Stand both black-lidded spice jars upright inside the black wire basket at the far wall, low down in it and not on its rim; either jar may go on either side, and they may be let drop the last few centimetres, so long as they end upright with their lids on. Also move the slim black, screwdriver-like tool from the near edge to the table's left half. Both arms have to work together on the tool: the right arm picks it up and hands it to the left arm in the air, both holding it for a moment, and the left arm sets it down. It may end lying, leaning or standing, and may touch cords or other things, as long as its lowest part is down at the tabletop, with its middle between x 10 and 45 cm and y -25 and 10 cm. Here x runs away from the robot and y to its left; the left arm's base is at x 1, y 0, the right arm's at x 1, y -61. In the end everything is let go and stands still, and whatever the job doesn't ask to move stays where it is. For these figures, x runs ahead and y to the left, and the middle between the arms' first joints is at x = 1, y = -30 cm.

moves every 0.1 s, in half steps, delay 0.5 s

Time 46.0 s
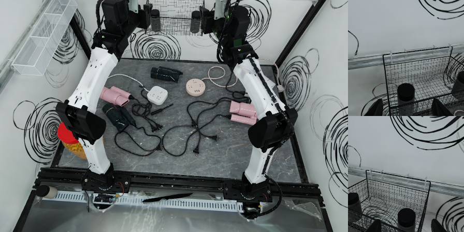C560 R537601421468494595595500532054 L477600424533507594594498467054

L502508506
L502508504
L502508504
L502508504
L502508504
L502508504
L500506504
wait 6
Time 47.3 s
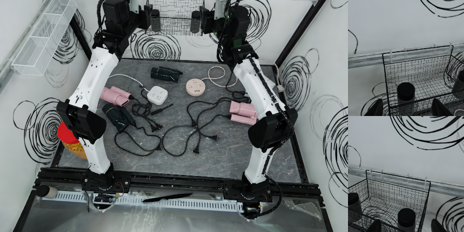C560 R537601421468494595595500532054 L478601424533508594594498467054

done
